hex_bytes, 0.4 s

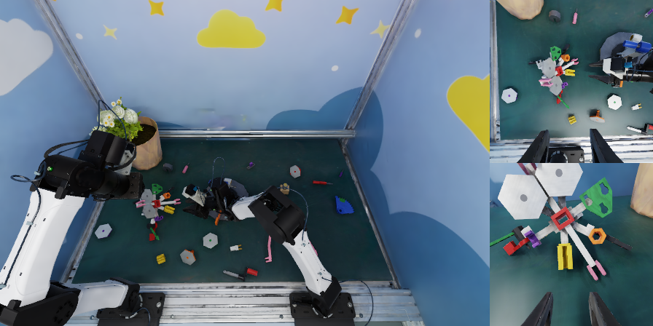R -227 827 458, -93 35 10, 12 5 99, 33. L -313 559 363, 0 89 45, 100 -1 1, 41. Camera 889, 0 77 63, 100 0 0

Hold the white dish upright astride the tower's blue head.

7AE8018CC8098137FAA96800800800800800800930
